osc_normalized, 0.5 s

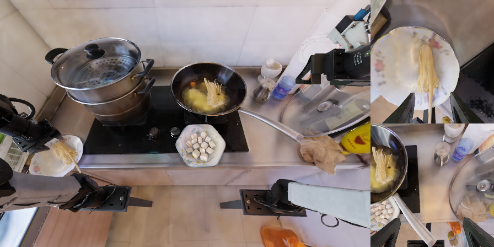R 278 -359 317, 49 0 -87, -3 -100 -1, 92. L 179 508 95, 10 13 -99, 79 -62 0, 52. Camera -25 -9 569, 53 2 -85, 2 -100 -1

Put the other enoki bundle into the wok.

[0.000, 0.000, 0.000, 0.000, 0.000, 0.000, -1.00, -0.007, 0.069, -0.079, -0.011, 0.012, 0.014, -0.14]
